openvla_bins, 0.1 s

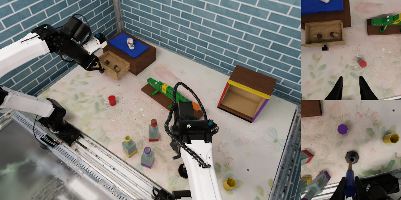R 132 181 700, 21 43 88, 68 58 -45, 17. L -227 -145 885, 37 24 90, 71 56 -44, 30. Camera 817, 0 -62 -78

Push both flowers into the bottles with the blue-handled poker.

128 128 128 129 128 128 7 128 128 128 128 128 128 83
